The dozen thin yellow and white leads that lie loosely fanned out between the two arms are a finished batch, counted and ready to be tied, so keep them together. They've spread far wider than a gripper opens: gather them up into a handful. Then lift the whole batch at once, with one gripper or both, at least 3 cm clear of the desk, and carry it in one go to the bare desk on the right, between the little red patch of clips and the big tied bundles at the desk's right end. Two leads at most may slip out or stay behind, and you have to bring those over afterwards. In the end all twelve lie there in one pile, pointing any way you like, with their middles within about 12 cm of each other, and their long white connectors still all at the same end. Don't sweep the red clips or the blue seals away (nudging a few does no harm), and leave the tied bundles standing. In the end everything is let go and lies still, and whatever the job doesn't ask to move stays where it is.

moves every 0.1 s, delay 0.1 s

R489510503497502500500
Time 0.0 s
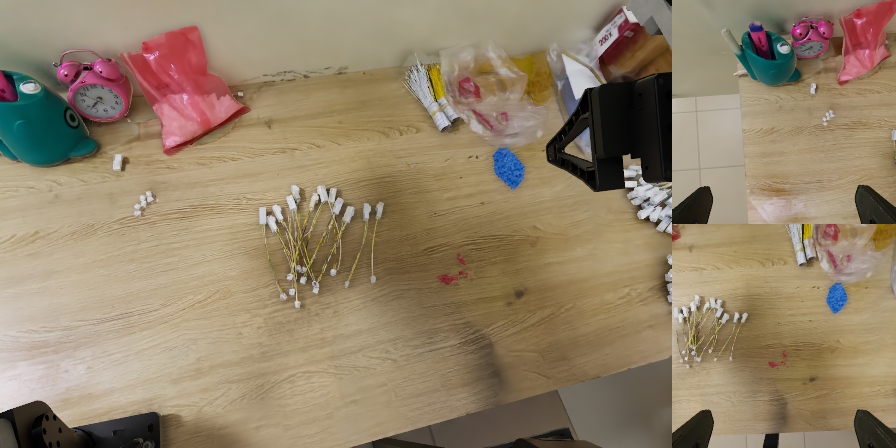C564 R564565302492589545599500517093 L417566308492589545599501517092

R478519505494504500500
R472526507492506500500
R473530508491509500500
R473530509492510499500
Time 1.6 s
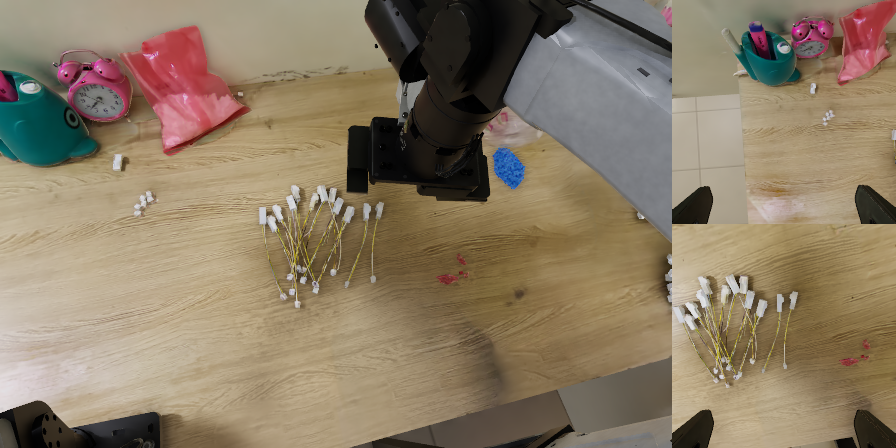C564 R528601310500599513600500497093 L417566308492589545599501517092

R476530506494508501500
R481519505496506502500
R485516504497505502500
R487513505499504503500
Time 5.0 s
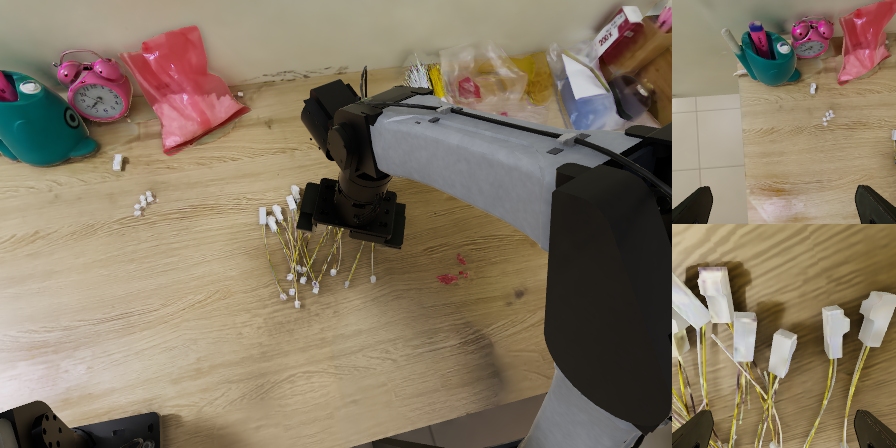C564 R518638312500600500598500482093 L417566308492589545599501517092

R507512497
R507510497
R507507497
R507505497
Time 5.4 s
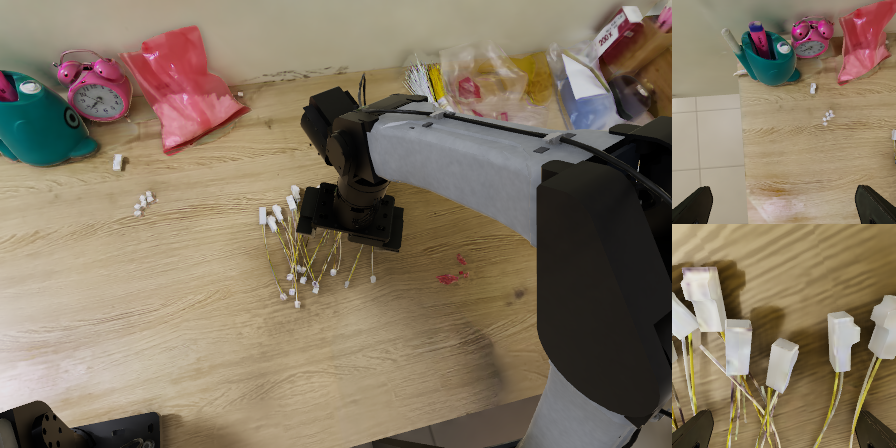C564 R518640312500600500598500482093 L417566308492589545599501517092

R506504497
R506504497
R507504497
R506504497
R506504497
R506504497
R506504497
R506504497
R506504497
R506504497
R506504497
R506504497499501499460
R506504497499501499460
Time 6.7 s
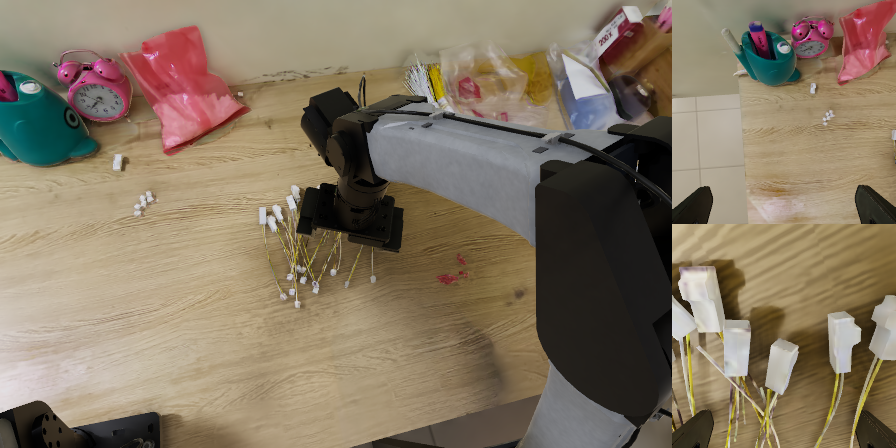C564 R518640312500600500598500482082 L417566308492589545599501517092

R504504497499501499460
R502504496498500499460
R502502496498500499466
R502502496498500499485
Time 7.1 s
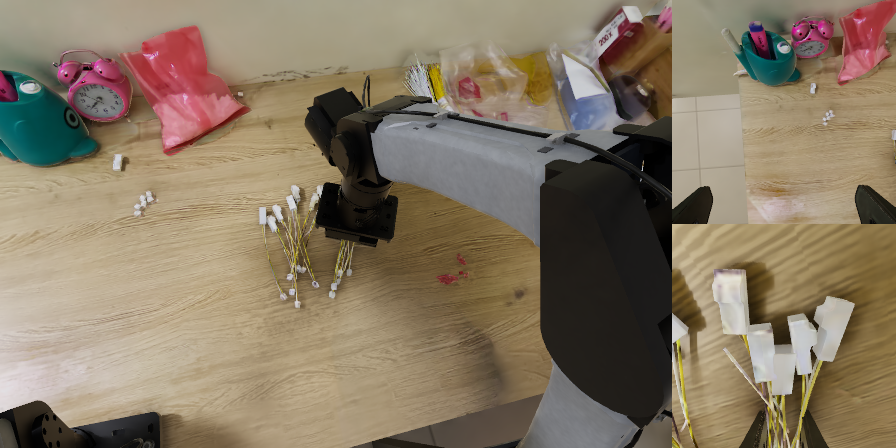C564 R519640312500600501598500481021 L417566308492589545599501517092

R502502497498500499489
R502502497498500499489
R502502497499500499489
R494489497499497499490
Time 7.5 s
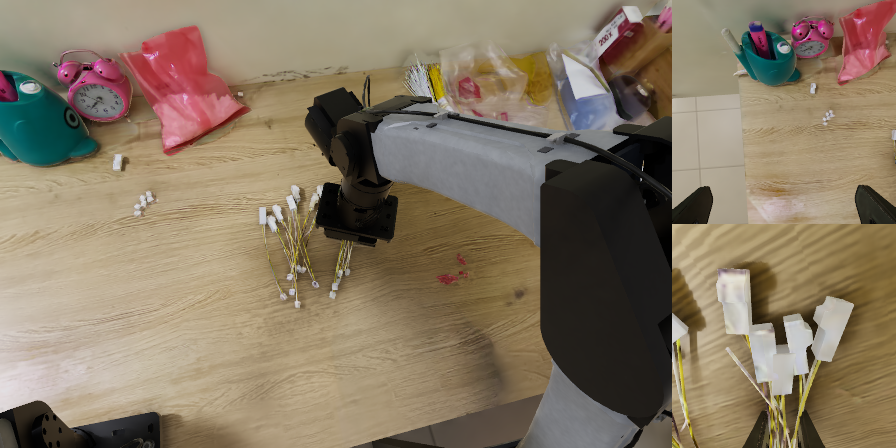C564 R519640312500600500598500481020 L417566308492589545599501517092

R486476497498495499490
R471474501500493500490
R453476509504491503490
R460483509505493503490
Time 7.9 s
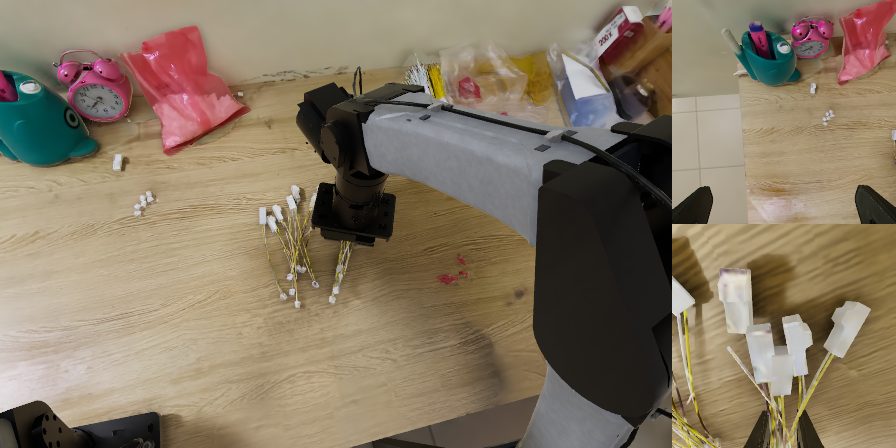C564 R517637310503600496599496485019 L417566308492589545599501517092

R463493506503494502490
R462500506503494502490
R468500507503495502490
R478497505503496502490
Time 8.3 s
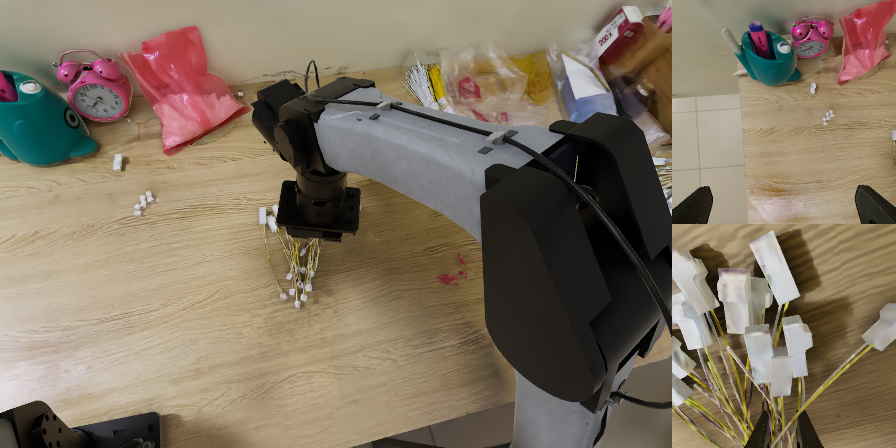C564 R506638310503600497600497492018 L417566308492589545599501517092

R488493506503498502514
R491493506503499502506
R491492506503499502500
R490491506503499502500
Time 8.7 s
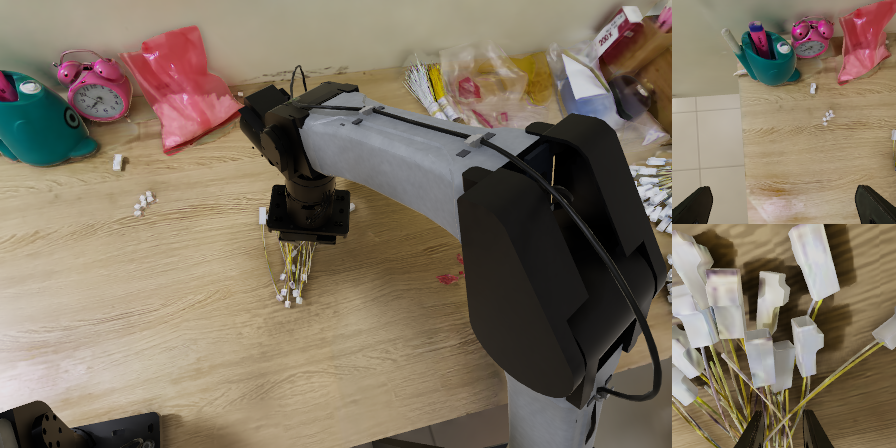C564 R504639310503600496600497494025 L417566308492589545599501517092

R490491506503499502500
R491492505503499502500
R495495503
R498484502
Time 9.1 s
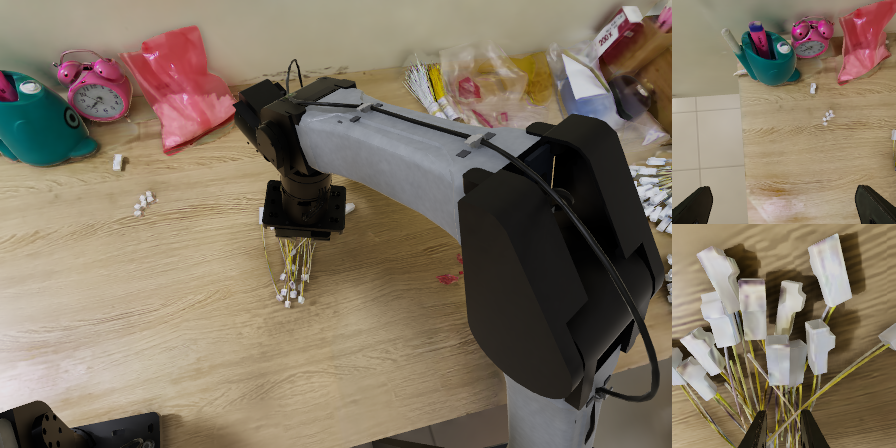C564 R502637311501600498600498494023 L417566308492589545599501517092

R498471502
R490468500501494501540
R481471497502488502540
R483484497503489502540
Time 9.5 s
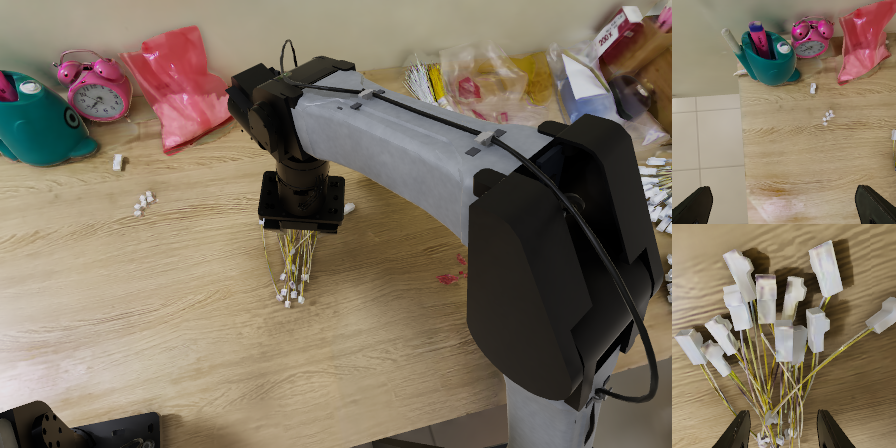C564 R501631311502600497600498496054 L417566308492589545599501517092

R491497498502492501529
R500504499500496500517
R503507501
R503510500
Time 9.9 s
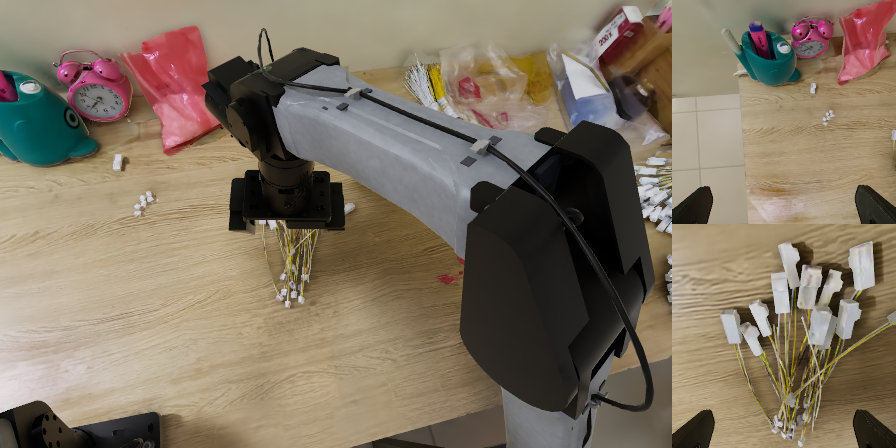C564 R497629310501600499600499503091 L417566308492589545599501517092

R504513500
R506514497
R508513496498499498500
R508511495498499498500
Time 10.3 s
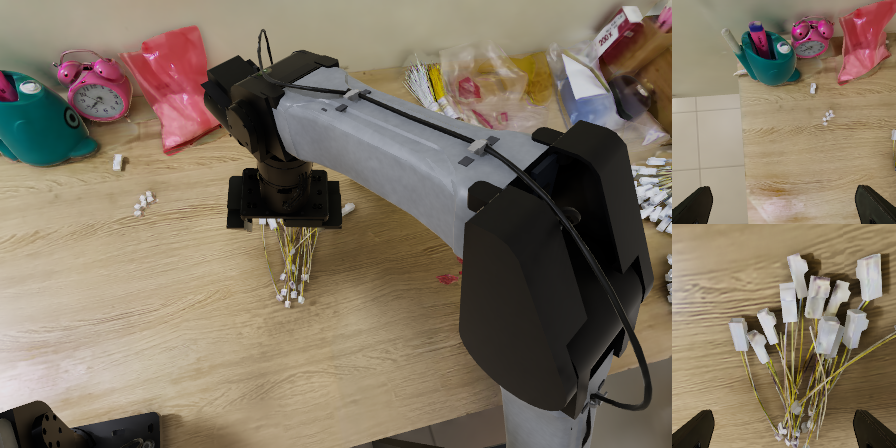C564 R496630311499600501600501504092 L417566308492589545599501517092

R507510496498499498500
R507508496498499498500
R507508497
R506507497
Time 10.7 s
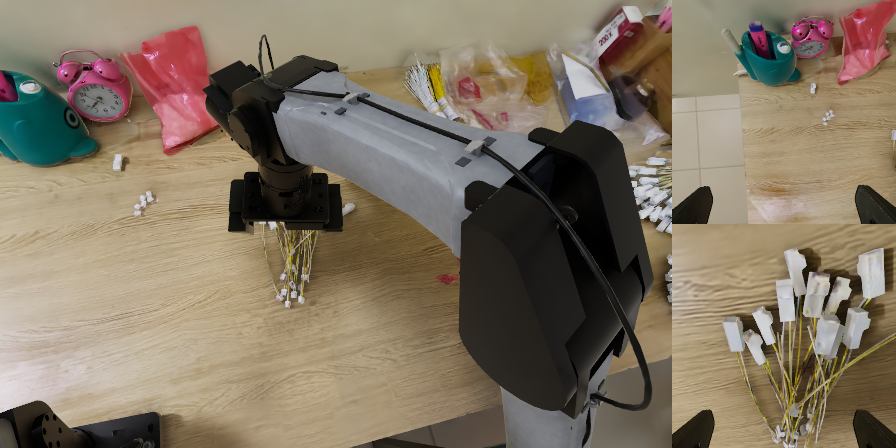C564 R497631310500600500600500504092 L417566308492589545599501517092

R504504498
R502502499
hold
hold
